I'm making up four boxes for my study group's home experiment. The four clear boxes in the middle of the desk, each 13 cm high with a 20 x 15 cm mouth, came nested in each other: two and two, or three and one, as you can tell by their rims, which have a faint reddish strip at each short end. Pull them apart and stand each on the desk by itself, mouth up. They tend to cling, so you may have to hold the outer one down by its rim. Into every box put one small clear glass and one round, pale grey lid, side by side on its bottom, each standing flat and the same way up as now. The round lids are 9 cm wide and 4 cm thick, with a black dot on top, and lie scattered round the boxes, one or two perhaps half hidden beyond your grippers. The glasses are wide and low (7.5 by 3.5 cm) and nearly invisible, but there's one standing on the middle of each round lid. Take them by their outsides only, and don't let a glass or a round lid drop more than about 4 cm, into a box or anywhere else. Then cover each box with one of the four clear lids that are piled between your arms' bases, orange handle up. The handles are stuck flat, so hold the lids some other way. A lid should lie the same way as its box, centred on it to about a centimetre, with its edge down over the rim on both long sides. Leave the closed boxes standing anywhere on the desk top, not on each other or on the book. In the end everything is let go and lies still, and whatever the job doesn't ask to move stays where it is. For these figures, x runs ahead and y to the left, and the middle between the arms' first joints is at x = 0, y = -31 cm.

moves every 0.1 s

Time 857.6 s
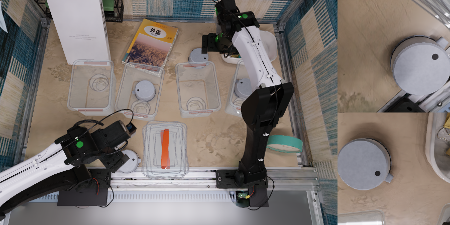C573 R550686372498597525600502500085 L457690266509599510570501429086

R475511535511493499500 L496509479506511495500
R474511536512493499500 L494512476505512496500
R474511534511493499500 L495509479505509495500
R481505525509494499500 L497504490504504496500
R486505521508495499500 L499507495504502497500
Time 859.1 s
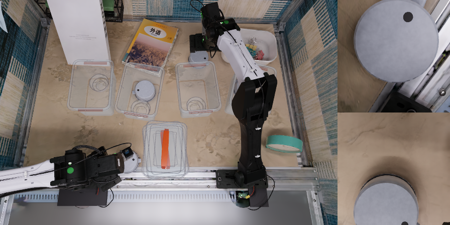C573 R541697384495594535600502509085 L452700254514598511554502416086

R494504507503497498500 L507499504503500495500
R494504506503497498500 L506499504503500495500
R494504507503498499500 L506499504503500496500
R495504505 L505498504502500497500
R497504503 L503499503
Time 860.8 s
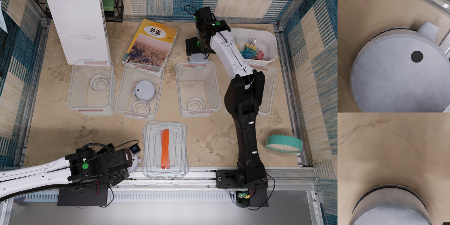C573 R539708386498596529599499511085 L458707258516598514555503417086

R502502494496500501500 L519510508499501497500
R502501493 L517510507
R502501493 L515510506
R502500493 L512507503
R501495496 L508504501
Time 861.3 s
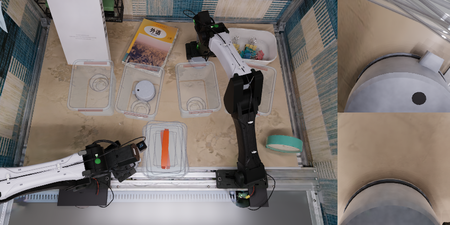C573 R539714383499597524599498511085 L463712262516598515555504417086

R500491498502500503500 L505501499
R500489498503500503500 L502502498
R500490496502500503500 L501502498
R500493495 L500502498
R501495493 L500502498
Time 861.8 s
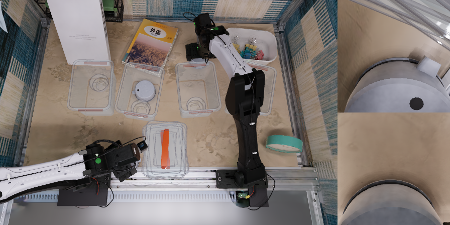C573 R539714383499596526599498512085 L463712262517598514555503416086

R501495492 L499501498
R501495492 L500501498
R501495493
R501495492497500501500
R501495492497500501500
R501495492497500501500
R501495493
R501494494
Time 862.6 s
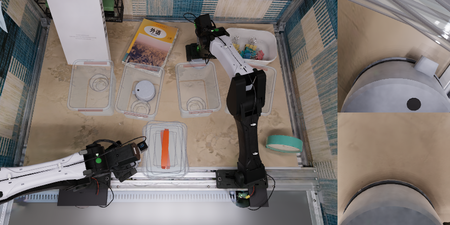C573 R539714383498596527599499512085 L464712261517598513554502416086

R501494495
R501495497
R500495500
R500494502
R500494504
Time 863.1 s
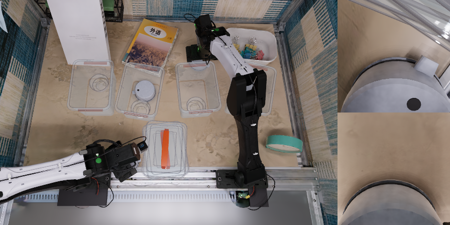C573 R539715380498597524599499512085 L464712261517598513554502416086

R500495504
R500495505
R500495505
R500495505
R500495505
R499496504
R499497504
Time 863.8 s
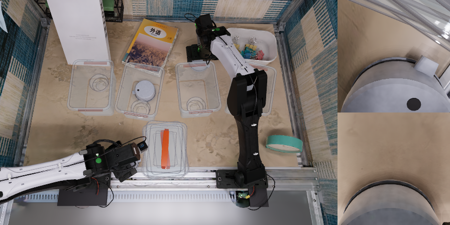C573 R539714380497597524599500512085 L464712261517598513554502416086

R499498503
R499499503
hold
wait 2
R500499499499501500500
R500499497498501500500
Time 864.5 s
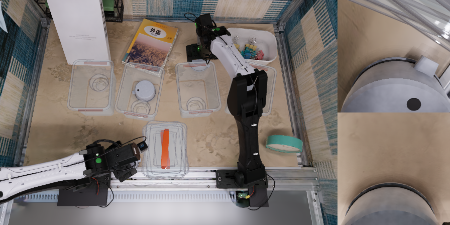C573 R539713381497597525599500512085 L464712261517598513554502416086

R501498495496500500500
R501500492495500499500
R501502491494500499500
R501507489494500499500
R501510489494500499500
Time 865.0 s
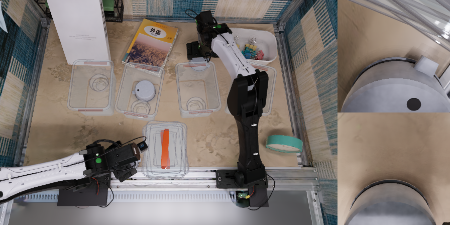C573 R539710381497597525599500511085 L464712261517598513554502416086

R501512490495500499500
R501512490495500499500
R501513489495500499500
R501512489495500499500
R501511491496500499500
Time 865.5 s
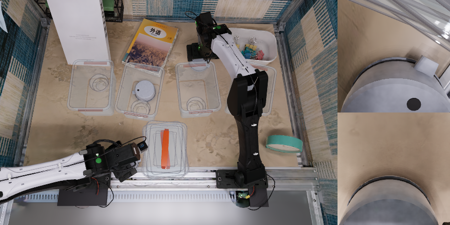C573 R540712380498597523599500511085 L464712261517598513554502416086

R500508493497500500500
R500507493497500500500
R500506494497500500500
R499504495
R499503496
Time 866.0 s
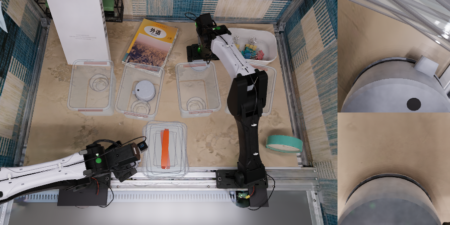C573 R540713379498598522599500511085 L464712261517598513554502416086

R499503496
R499502497
R499501498
hold
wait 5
R499500500500499500495 L500500500500500500495
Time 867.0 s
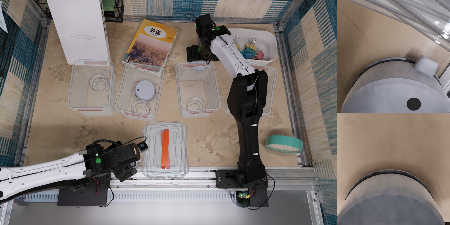C573 R540713378498598520599500511084 L464712261517598513554502416085

R499500500500499500495 L500500500500500500495
R500500501500499500490 L500500500500500500490
R500500501500500500495 L500500500500500500490
R500500501500500500495 L500500500500500500495
R500499501500500500495 L500500500500500500495
